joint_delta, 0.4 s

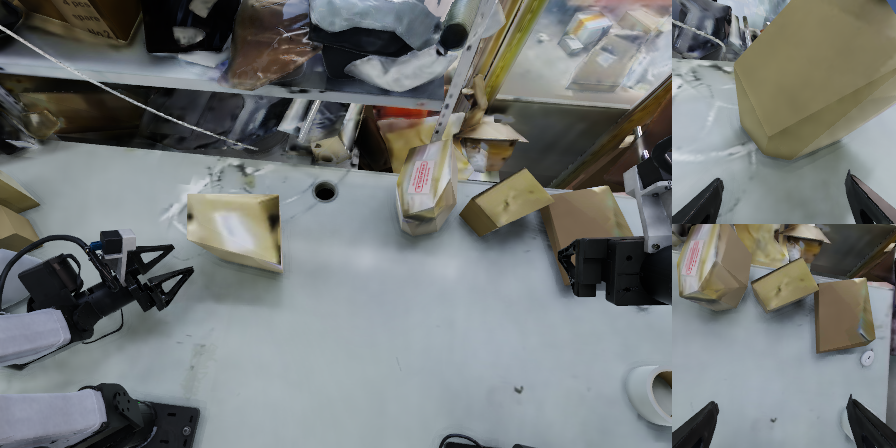R joints -5 72 90 -77 0 -12, 278 -328 301, 53 -3 -85, 12 -99 11, 91. L joints 35 91 16 22 72 29, 277 307 65, 70 -67 -25, -57 -74 37, 86. Camera 99 -20 700, 41 5 -91, 11 -99 0

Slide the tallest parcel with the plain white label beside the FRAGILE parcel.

R449530555454457514501
